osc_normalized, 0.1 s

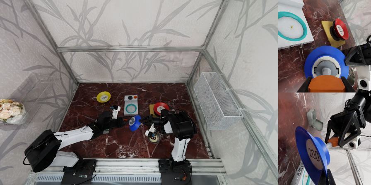R 273 -87 103, 9 99 -8, 3 8 100, 3. L 270 19 119, 46 -74 -49, -33 -66 68, 44. Camera -107 -85 905, 63 1 -78, 1 -100 -1

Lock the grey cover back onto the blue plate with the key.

[0.000, 0.000, 0.000, 0.000, 0.000, 0.000, 1.00, 0.000, -0.006, -0.004, 0.000, 0.000, 0.000, 1.00]
